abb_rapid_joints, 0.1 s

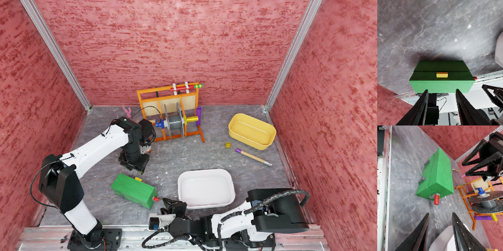R joints 91 84 22 32 42 -29, 102 33 95, 65 66 -38, 66 -23 72, 40. L joints -33 99 86 -86 2 -11, 229 153 146, -16 6 -99, -36 -93 0, 49. Camera -131 -60 883, 63 -1 -77, -1 -100 0
T_ROB_R: MoveAbsJ [91.4,84.3,22.3,32.3,41.7,-29.2], vmax, fine, tool0;
T_ROB_R: g_MoveTo 40.1;
T_ROB_L: MoveAbsJ [-32.8,98.8,85.9,-86.1,1.9,-11.0], vmax, fine, tool0;
T_ROB_L: g_MoveTo 49.0;

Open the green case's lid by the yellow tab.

T_ROB_R: MoveAbsJ [91.2,84.3,23.1,34.1,41.6,-29.7], vmax, fine, tool0;
T_ROB_R: g_MoveTo 39.8;
T_ROB_L: MoveAbsJ [-32.8,101.4,84.6,-82.9,1.8,-10.5], vmax, fine, tool0;
T_ROB_L: g_MoveTo 48.3;
